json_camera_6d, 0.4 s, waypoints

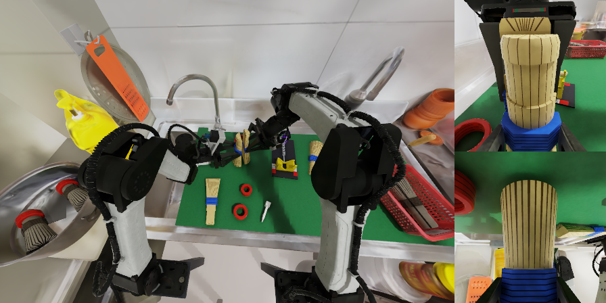R 75 -26 550, -69 51 52, 16 80 -57, 46. L 32 -7 558, 98 -16 9, 18 81 -56, 46. Camera 556, -3 -56 -83
{"right": {"position": [0.075, -0.026, 0.550], "rotation": [0.711, 0.311, 0.631, 0.158, 0.803, -0.574], "gripper": 0.046}, "left": {"position": [0.032, -0.007, 0.558], "rotation": [-0.022, -0.568, -0.823, 0.183, 0.806, -0.562], "gripper": 0.046}}

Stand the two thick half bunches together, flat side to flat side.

{"right": {"position": [0.068, -0.021, 0.557], "rotation": [0.691, 0.311, 0.653, 0.176, 0.803, -0.569], "gripper": 0.001}, "left": {"position": [0.032, -0.012, 0.560], "rotation": [-0.020, -0.566, -0.825, 0.199, 0.806, -0.557], "gripper": 0.000}}
